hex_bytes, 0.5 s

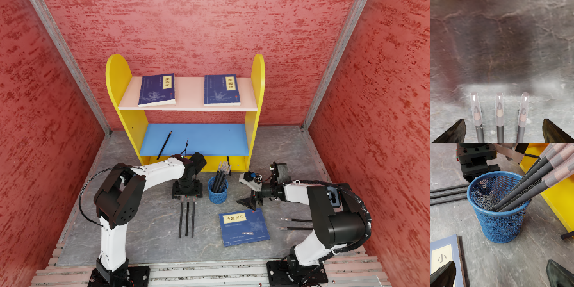R 104 775 415, -86 47 20, 23 1 97, 92. L -119 827 418, -2 100 2, 100 2 5, 79. Camera 855, 0 75 66, 100 0 0

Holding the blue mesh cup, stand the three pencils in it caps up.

81981DA237EE9BA81500280C7FA8B78107F77F8257
